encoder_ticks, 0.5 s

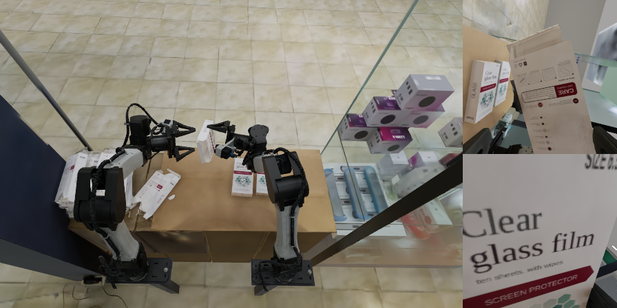R joints 13 121 64 67 -68 -54, 426 22 190, 14 99 6, 44 -12 89, 77. L joints 0 102 61 10 73 -70, 408 84 192, 26 -95 -16, 21 -10 97, 93. Camera -129 -47 943, 54 -1 -84, 1 -100 2
2202,3428,2778,2810,1270,1432,77,2052,3214,2742,2156,2873,1255,93

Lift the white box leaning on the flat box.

2196,3515,2918,2825,1137,1328,75,2043,3216,2727,2230,2938,1203,94
